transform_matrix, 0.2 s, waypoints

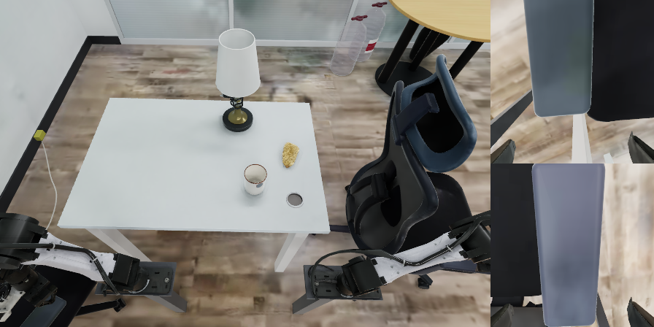R 116 -808 -70, -3 -20 -98, -99 12 0, 92. L -31 635 -75, -21 7 -98, 44 90 -3, 92. Camera -155 3 883, 55 -1 -83, 2 -100 2
right matrix: -0.119 -0.993 -0.027 0.116 -0.972 0.122 -0.202 -0.808 0.204 0.002 -0.979 -0.070; gripper: 0.092
left matrix: -0.872 0.442 -0.210 -0.031 0.437 0.897 0.070 0.635 0.219 -0.031 -0.975 -0.075; gripper: 0.092

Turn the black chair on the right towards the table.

right matrix: -0.137 -0.990 -0.035 0.121 -0.965 0.141 -0.219 -0.817 0.222 0.004 -0.975 -0.069
left matrix: -0.874 0.432 -0.223 -0.036 0.424 0.901 0.088 0.645 0.239 -0.017 -0.971 -0.073
